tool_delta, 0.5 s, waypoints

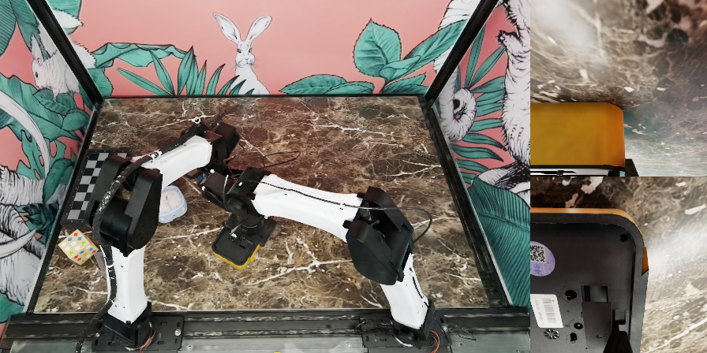R -30 770 291, 0 100 0, 88 0 -48, 1. L -56 786 387, 42 88 -23, 48 -1 88, 5. Camera 836, 0 85 52, 100 0 0

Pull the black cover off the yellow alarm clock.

R501497485503500500499 L501498501501500500495
